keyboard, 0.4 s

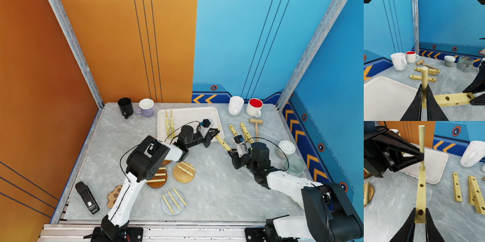R 241 787 474, -41 53 74, 87 0 49, 18. L 178 747 570, 91 1 42, 42 -2 -91, 8. Camera 874, 0 76 65, 100 0 0

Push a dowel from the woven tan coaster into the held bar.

R> f2 s1 x18 L> r1 z21
